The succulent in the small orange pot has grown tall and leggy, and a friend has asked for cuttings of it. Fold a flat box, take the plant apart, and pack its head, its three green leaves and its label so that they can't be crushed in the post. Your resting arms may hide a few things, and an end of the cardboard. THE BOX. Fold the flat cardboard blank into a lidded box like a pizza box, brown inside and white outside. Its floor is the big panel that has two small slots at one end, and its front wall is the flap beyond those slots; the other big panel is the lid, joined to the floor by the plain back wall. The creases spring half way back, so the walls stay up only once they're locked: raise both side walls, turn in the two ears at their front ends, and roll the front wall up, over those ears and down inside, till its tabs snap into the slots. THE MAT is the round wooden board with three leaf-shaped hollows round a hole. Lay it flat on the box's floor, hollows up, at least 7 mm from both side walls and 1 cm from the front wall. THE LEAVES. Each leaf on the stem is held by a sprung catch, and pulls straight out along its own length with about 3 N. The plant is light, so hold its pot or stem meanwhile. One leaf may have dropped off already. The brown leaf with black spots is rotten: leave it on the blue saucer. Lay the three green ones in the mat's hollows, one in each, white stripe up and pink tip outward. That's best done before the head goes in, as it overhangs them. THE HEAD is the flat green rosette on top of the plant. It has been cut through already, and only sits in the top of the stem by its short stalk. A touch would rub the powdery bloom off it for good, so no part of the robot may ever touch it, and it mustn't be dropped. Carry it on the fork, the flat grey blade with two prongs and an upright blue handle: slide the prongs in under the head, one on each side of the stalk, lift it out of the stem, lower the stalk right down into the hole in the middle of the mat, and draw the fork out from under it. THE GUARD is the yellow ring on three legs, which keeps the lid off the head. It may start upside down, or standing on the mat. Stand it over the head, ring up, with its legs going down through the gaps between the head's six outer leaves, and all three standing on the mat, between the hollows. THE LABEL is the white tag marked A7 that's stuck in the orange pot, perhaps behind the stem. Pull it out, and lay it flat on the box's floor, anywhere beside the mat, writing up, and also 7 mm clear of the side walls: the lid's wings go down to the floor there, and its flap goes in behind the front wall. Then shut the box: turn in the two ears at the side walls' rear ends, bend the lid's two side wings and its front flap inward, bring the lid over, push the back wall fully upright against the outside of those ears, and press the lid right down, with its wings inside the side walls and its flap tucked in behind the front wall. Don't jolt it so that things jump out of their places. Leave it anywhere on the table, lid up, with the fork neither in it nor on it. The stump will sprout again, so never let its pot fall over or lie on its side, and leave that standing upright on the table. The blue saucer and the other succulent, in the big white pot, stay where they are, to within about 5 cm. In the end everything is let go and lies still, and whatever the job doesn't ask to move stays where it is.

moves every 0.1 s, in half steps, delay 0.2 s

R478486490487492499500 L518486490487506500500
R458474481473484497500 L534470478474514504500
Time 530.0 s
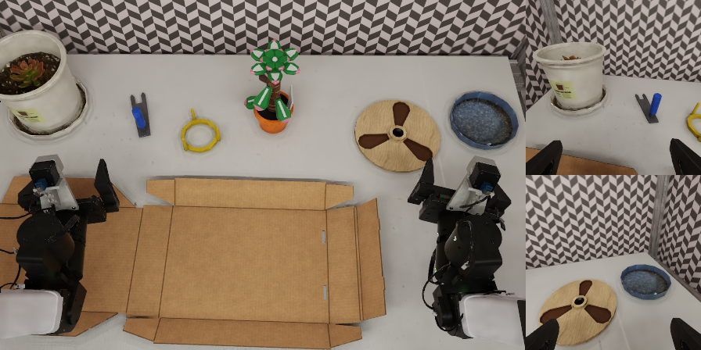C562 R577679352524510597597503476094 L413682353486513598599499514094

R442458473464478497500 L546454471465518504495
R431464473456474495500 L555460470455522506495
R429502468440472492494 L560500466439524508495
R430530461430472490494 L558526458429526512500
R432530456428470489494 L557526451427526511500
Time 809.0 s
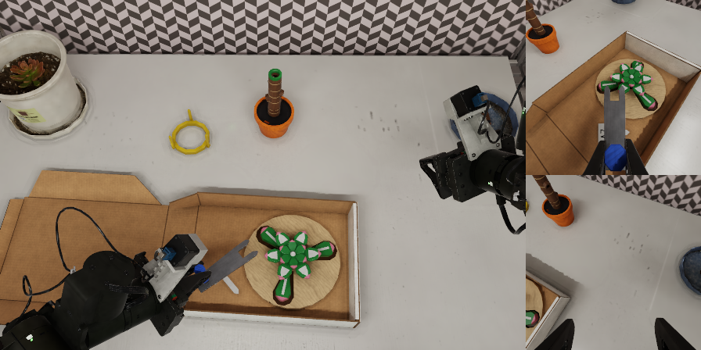C562 R564664350471571564591499542068 L472676307567554552560502420016

L500494491
L504484495
L506482496
L505480498
L504482500
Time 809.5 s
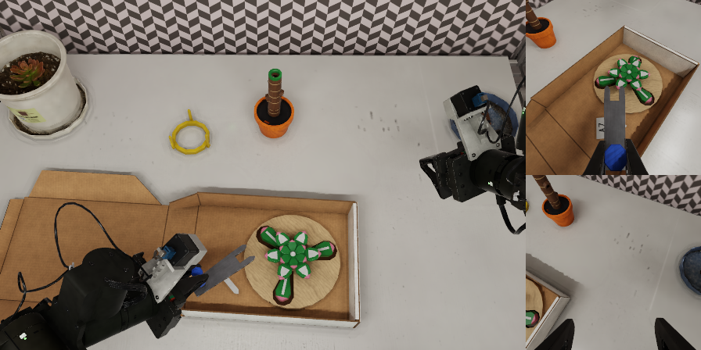C562 R564664350471571564591499542068 L472676306565558549560500420016

L502488501
hold
hold
hold
hold
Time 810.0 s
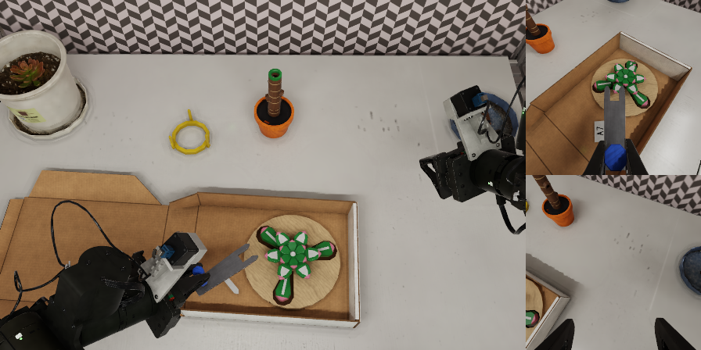C562 R564664350471571564591499542068 L472674305567556548558500419016

L487500529500488500490
L474500556502478501490
L464500578502470501490
L466494585503468499490
L467492588503468499490
L468490589505466498490
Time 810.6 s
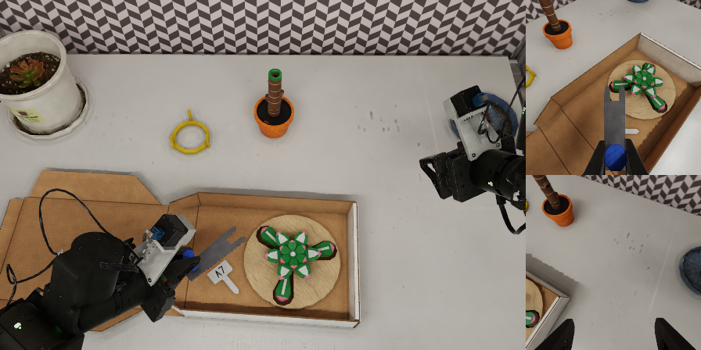C562 R564664350471571564591499542068 L467674313561557555567499426016

L465484592508466497490
L464486593508464497490
L461488594507462499490
L461488594507462499490
L459488595507462499490
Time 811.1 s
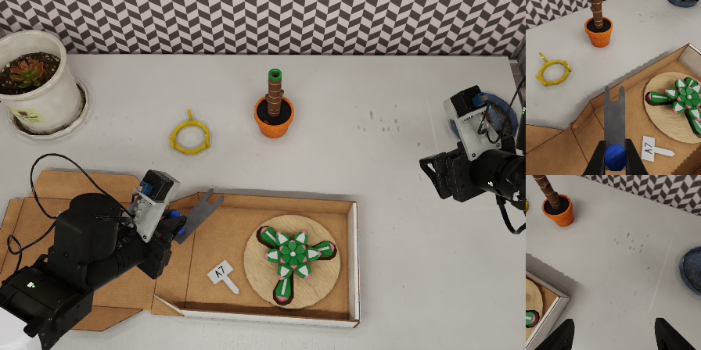C562 R564664350471571564591499542068 L460675329548559565581499441016

L457488595507460499490
L455490594507460499490
L455490594506460501490
L453492593506460501490
L453492593506458501490
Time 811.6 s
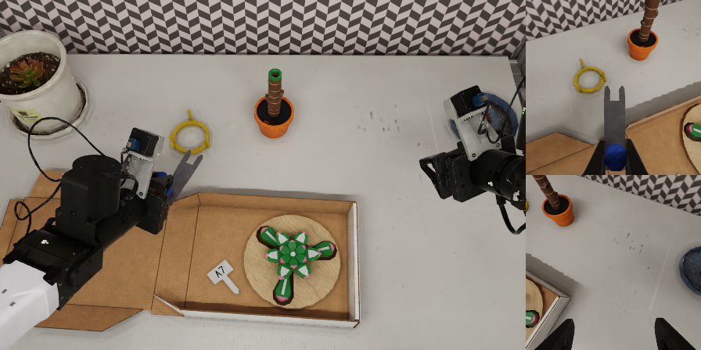C562 R564664350471571564591499542068 L453674346533559574592499460016

L451494592506458501490
L450496591504458500490
L448498591504458502490
L446498590504458502490
L448500586504458502490
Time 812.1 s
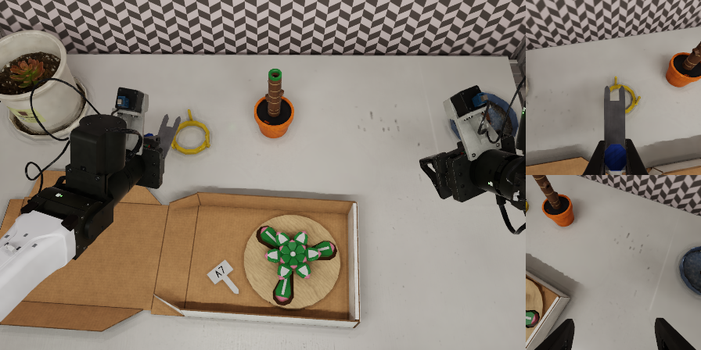C562 R564664350471571564591499542068 L446674363516558580598500481016

L447504583502456501490
L446508581501456503490
L445512578498456504490
L444532574496458505490
L444548569496458505490
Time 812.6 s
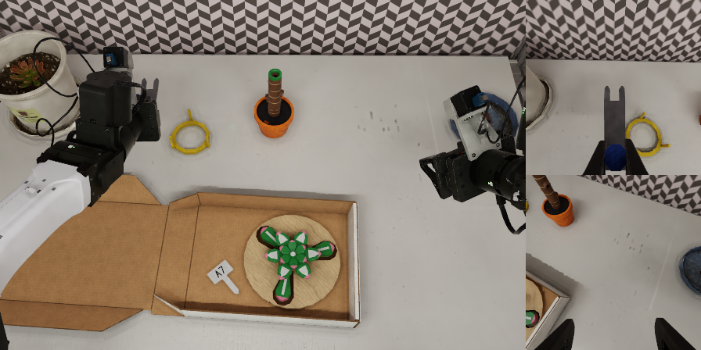C562 R564664350471571564591499542068 L439671381498556583600499503016

L451556550494464504490
L463578523494474504490
L474590504496482505490
L483580499498488504490
L486594498498490504490
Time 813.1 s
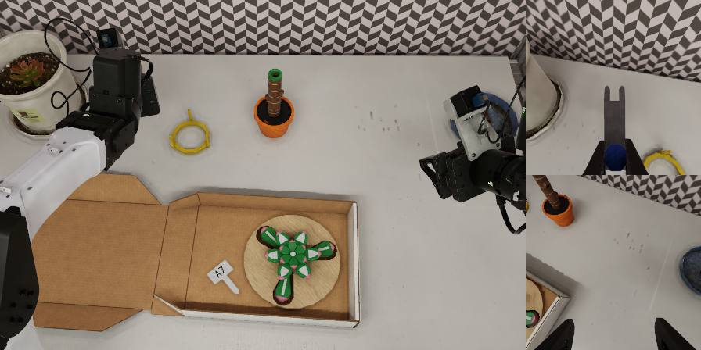C562 R564664350471571564591499542068 L432677393483557581598500520016

L487602499498492504490
L488586497500492504490
L486574496500492504490
L486556496500492504490
L486550498503492503490
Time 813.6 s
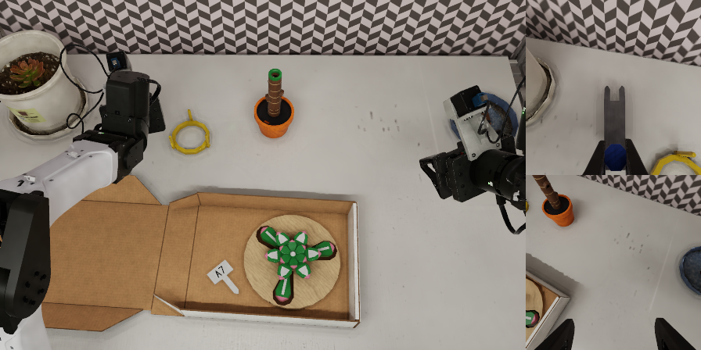C562 R564664350471571564591499542068 L432692393482558580598500522016

L486558496500492504490
L484556491498492505490
L485548489496492505490
L485534489498492505490
L484528491498492505490
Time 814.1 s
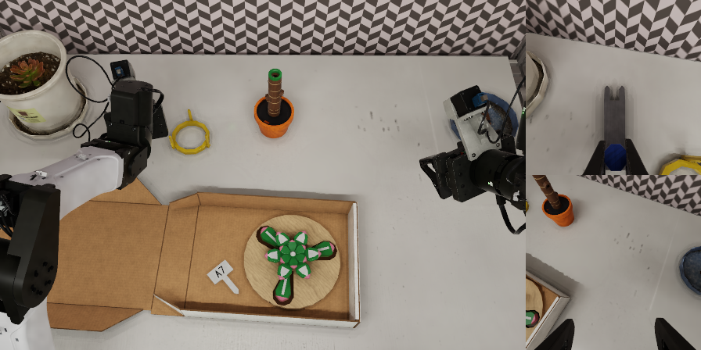C562 R564664350471571564591499542068 L432696393482556581598499522016

L485530489496492505525
L486532487496492505525
L488532488496494505519
L492530490494496504500
L496518494
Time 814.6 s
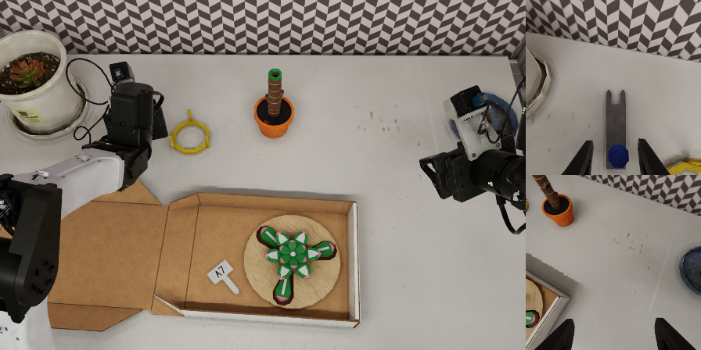C562 R564664350471571564591499542068 L431697393480555581597500524039

L499504497
L506480477
L513464451
L518430440
L523386445
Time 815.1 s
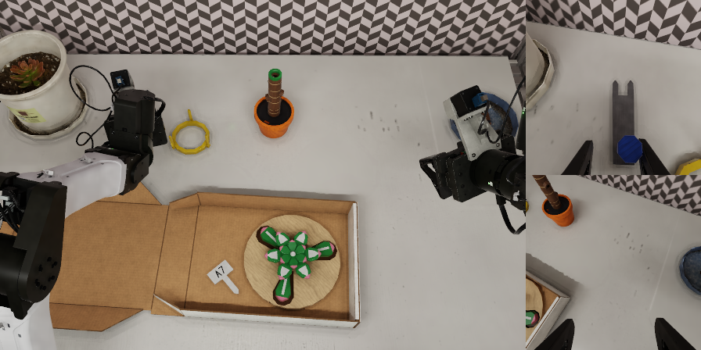C562 R564664350471571564591499542068 L430702390478558578597503526039

L525348465510502498500
L518344471505500498500
L509394480
L506436487
L507478485
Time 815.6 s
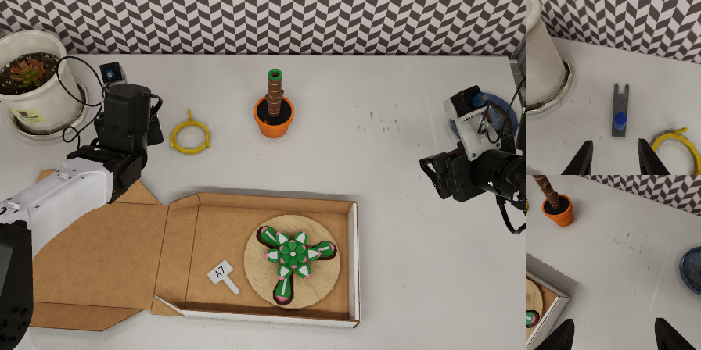C562 R564664350471571564591499542068 L432683383477556580596501526039

L507490485495504502500
L509482491
L510478493
L511478496
L508476497
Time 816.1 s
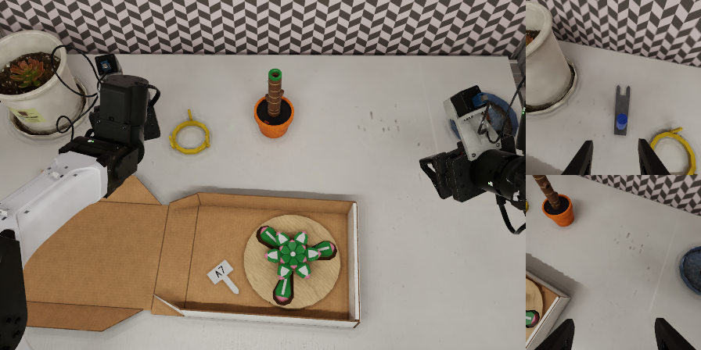C562 R564664350471571564591499542068 L432680382477558578596503527039

L506480501
L503486503
L503494503
L503498503
L501498503
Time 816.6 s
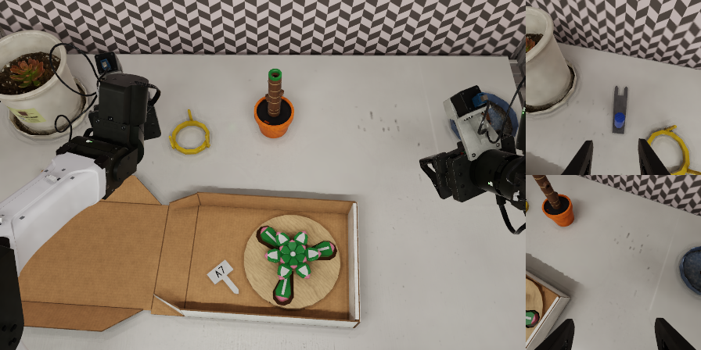C562 R564664350471571564591499542068 L432677381477557579596502526039

hold
hold
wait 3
L519514506486504496511
L538524513474508495511
L553540518464512492517
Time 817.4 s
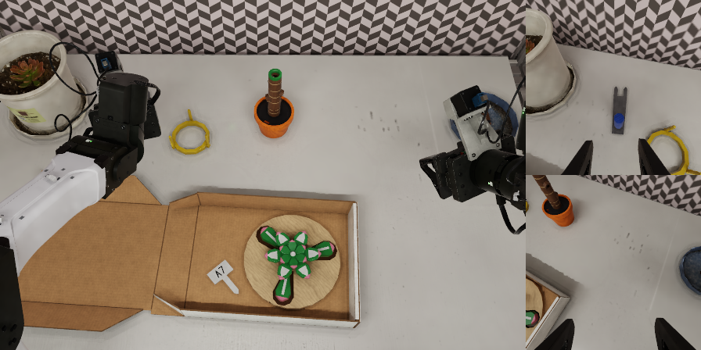C562 R564664350471571564591499542068 L433677381478557579597502525042

L559574509452514494511
L557600495443514496517
L553606489438514496511
L534586483451508497507
L531578479455506497511
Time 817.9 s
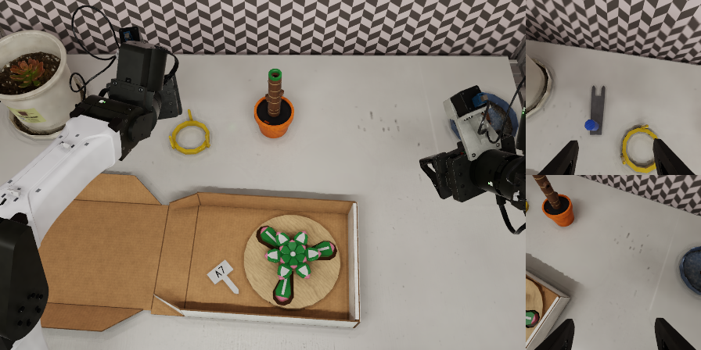C562 R564664350471571564591499542068 L443677388487569572599501517068

L528574478457506498511
L530570487460506497506
L523566484466504498500
L517566477467502500511
L514562478469502501511
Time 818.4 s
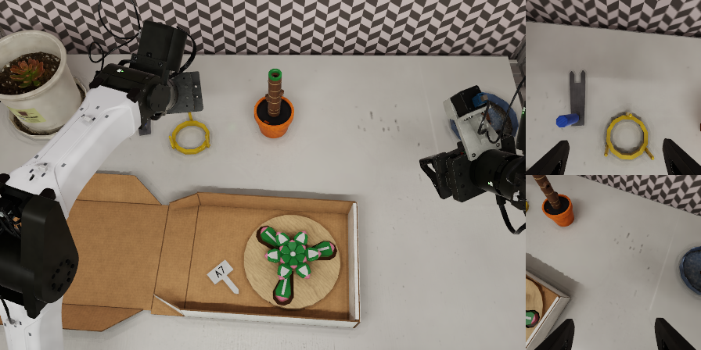C562 R564664350471571564591499542068 L450682390494581559600500510082

L516558485471502500507
L516560485471502500500
L515562482471502500500
L515560482473502501500
L513558482473502501500
